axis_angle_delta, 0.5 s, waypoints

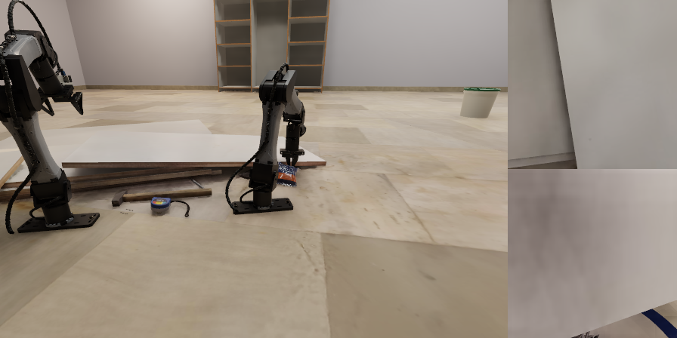R 253 -481 26, -11 5 -99, -22 -98 -2, 9. L 272 354 295, 45 0 -89, 1 -100 1, 93. Camera -738 -174 430, 92 -14 -36, -15 -99 -1

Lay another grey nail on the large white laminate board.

right position: 0.1 -0.4 2.0; rotation: 0.42 0.91 0.03 0.8; gripper: 0.0
left position: 0.0 0.0 0.0
